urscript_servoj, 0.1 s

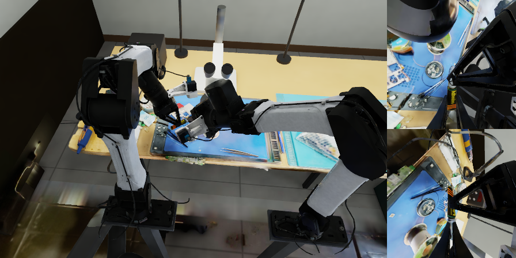R joints 51 93 52 1 -5 -87, 270 116 116, 42 66 -63, 45 45 77, 6. L joints 1 98 73 -77 30 71, 260 159 111, -18 -51 -84, -88 -29 36, 17. Camera -236 63 722, 61 5 -79, 9 -100 0
servoj([0.8863, 1.6160, 0.9146, 0.0182, -0.0882, -1.5119]) # right
rq_move(240) # right
servoj([0.0199, 1.7188, 1.2770, -1.3459, 0.5309, 1.2399]) # left
rq_move(210) # left

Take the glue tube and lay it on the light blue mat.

servoj([0.8874, 1.6152, 0.9155, 0.0182, -0.0859, -1.4971]) # right
rq_move(255) # right
servoj([0.0220, 1.7186, 1.2690, -1.3432, 0.5391, 1.2445]) # left
rq_move(163) # left
